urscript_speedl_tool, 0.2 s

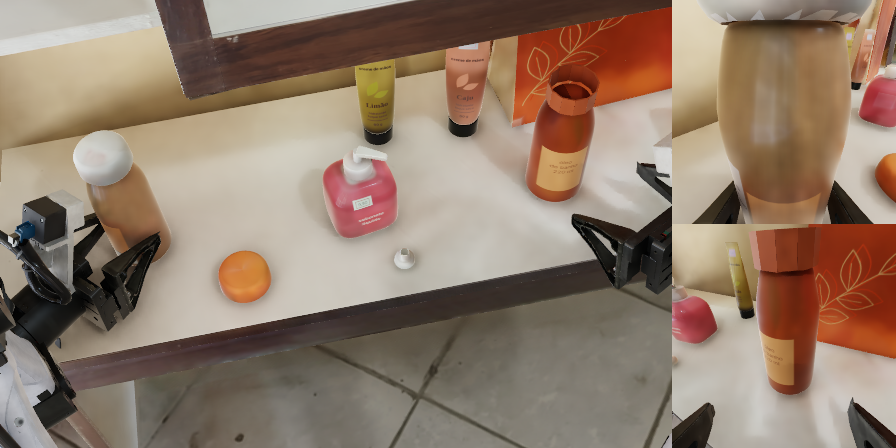R 220 700 496, -62 19 76, 78 5 62, 91. L -266 720 494, 58 7 81, 81 -3 -58, 58. Camera 759, -6 82 56, 100 7 0

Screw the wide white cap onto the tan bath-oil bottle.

speedl(in_tool([-0.005, 0.011, -0.002, 0.00, 0.02, -0.02]), a=5) # right
rq_move(0) # right
speedl(in_tool([0.009, 0.007, -0.001, -0.08, 0.02, 0.03]), a=5) # left
rq_move(205) # left
